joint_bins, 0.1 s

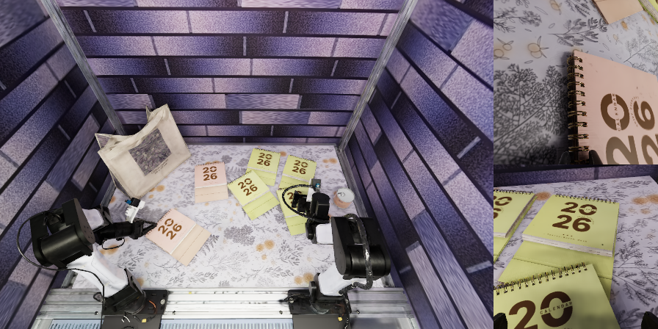R joints -1 90 21 44 0 4, 380 -320 77, 90 -5 -42, -8 -100 -4, 95. L joints 34 101 40 -33 55 53, 266 319 23, 42 -69 -58, -44 -72 54, 15. Camera -124 -55 882, 64 -1 -77, 0 -100 1

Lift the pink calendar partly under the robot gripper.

128 128 128 128 128 128 255 128 126 130 124 128 128 0
